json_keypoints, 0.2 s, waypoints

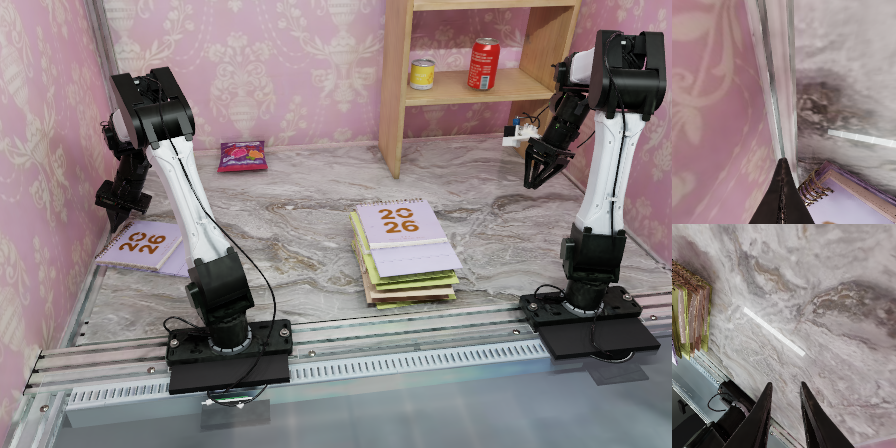R 293 -338 106, -10 37 -92, 48 -80 -37, 30. L 384 565 14, 0 44 -90, -10 -90 -43, 0. Camera -635 224 657, 83 -12 -55, -14 -99 0
{"right": {"points": [305.3, -382.6, 217.1, 281.3, -318.1, 115.7, 305.0, -357.6, 97.1]}, "left": {"points": [384.3, 513.2, 121.8, 383.1, 556.5, 9.5, 385.0, 574.4, 18.1]}}

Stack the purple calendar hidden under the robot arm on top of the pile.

{"right": {"points": [305.2, -382.2, 216.8, 281.4, -317.9, 115.2, 304.8, -357.3, 96.8]}, "left": {"points": [383.4, 508.0, 130.5, 376.9, 538.2, 14.1, 378.7, 557.0, 20.6]}}
